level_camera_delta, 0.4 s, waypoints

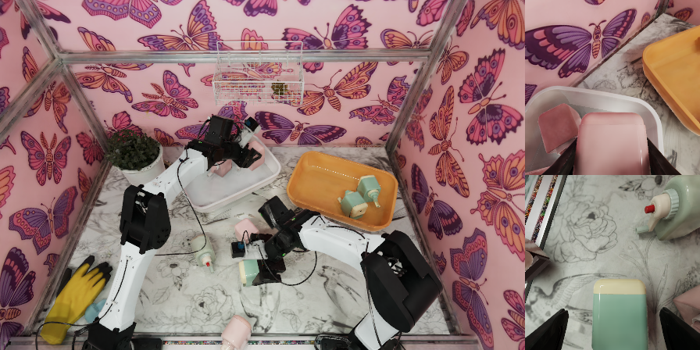R -31 792 327, -58 80 -14, -21 2 98, 87. L -38 724 705, 61 59 53, 65 2 -76, 56. Camera 879, -1 77 64, 100 1 0

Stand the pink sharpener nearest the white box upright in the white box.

R491525503501502500501 L519588512495500502459
